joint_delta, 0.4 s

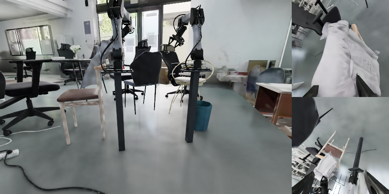R joints -1 101 100 -80 -31 66, 351 -227 880, 15 52 -84, -87 -34 -36, 91. L joints -20 88 80 -70 -53 -30, 325 335 894, 40 71 -58, 43 -70 -57, 56. Camera -1016 303 745, 95 -18 -27, -19 -98 0

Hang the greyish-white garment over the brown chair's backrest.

R500500500500500500501 L626340224849564813460
